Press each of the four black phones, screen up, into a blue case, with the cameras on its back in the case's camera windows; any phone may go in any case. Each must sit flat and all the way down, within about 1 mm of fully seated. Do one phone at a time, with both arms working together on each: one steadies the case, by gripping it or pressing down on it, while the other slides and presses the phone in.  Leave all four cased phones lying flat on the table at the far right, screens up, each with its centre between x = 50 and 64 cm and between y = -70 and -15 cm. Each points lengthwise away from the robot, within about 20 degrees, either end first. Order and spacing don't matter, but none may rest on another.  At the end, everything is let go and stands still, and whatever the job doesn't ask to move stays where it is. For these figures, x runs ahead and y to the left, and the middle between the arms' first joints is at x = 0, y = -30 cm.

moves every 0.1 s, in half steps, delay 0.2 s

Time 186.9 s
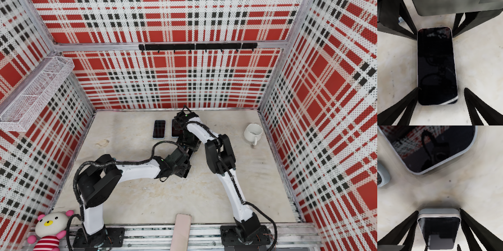C550 R499716389498600499592502462074 L490712364523584549586506449083

R510502505504500496500 L503480530513572556474
R510502505504500496500 L488510522516572562464
R510500505504500496500 L485520519517570560477
R510500505503500494500 L484514518518554546466
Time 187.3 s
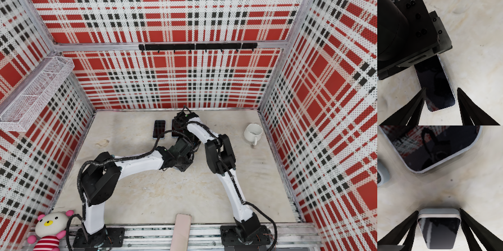C550 R498716389496600499592503462074 L495708368523586545555527421042

R510500505503500494500 L488506522520540533477
R510500505 L489504524516522521474
R510500505 L489510524514510512486
R508500503 L488518522511500506500
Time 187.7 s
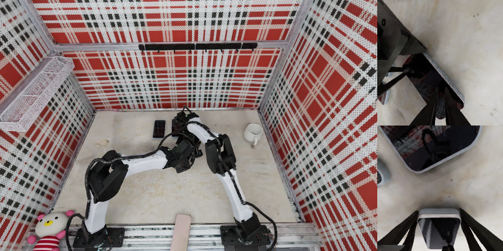C550 R498716389496600500592503462074 L495712368521588544530537412001

R508500503 L486524521510496505500
R506500503 L482532519507494505500
R506500503 L479542516505494506500
R504500502 L475552512502492509500
